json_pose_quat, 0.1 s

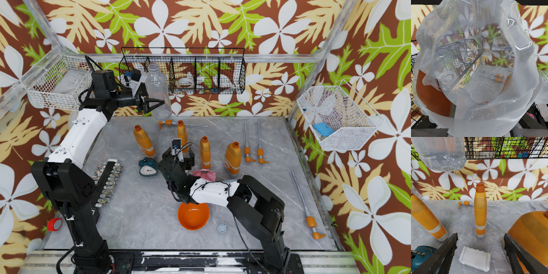R 395 51 171, 98 4 -21, 4 -100 -3, 79. L 514 119 364, 34 -93 -15, -94 -34 -6, 73. Camera -44 -58 800, 63 0 -78, 0 -100 0
{"right": {"position": [0.395, 0.051, 0.171], "rotation": [0.024, -0.777, -0.005, -0.629], "gripper": 0.079}, "left": {"position": [0.514, 0.119, 0.364], "rotation": [0.357, 0.610, -0.453, 0.544], "gripper": 0.073}}

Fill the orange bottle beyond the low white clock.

{"right": {"position": [0.412, 0.055, 0.149], "rotation": [0.009, -0.784, -0.005, -0.620], "gripper": 0.080}, "left": {"position": [0.525, 0.122, 0.365], "rotation": [0.380, 0.598, -0.452, 0.543], "gripper": 0.061}}
